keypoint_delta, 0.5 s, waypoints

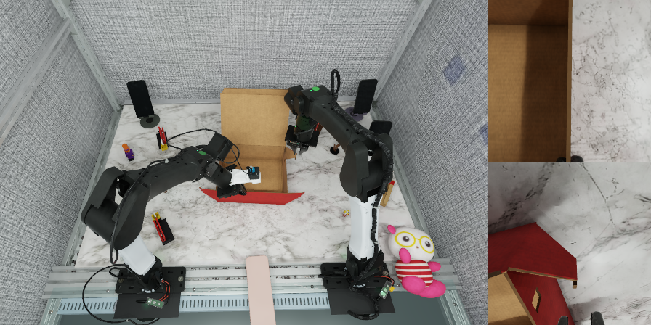R 184 740 532, 0 100 -1, 95 0 -30, 12. L -5 770 392, 60 80 -4, -5 -1 -100, 2. Camera 856, 0 84 55, 100 0 0

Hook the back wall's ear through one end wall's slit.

R498544499497500502505500499 L501503498495504505495503496
